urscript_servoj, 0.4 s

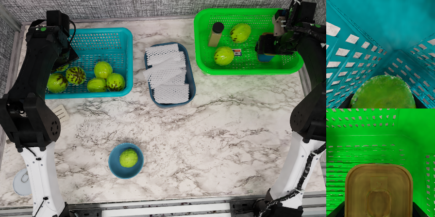R joints -13 144 126 -47 -4 -7, 573 -424 40, 41 -3 -91, -9 -100 0, 75. L joints 0 151 138 -64 -25 -35, 553 374 37, 19 43 -88, 62 -75 -23, 66. Camera 143 5 750, 28 -2 -96, -5 -100 0
servoj([-0.2219, 2.5218, 2.1982, -0.8283, -0.0623, -0.1168]) # right
rq_move(50) # right
servoj([-0.0035, 2.6413, 2.4061, -1.1219, -0.4443, -0.6033]) # left
rq_move(75) # left

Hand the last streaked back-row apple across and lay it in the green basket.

servoj([-0.2228, 2.5215, 2.2110, -0.8499, -0.0609, -0.1173]) # right
rq_move(48) # right
servoj([-0.0034, 2.6335, 2.4039, -1.1166, -0.4436, -0.6027]) # left
rq_move(121) # left
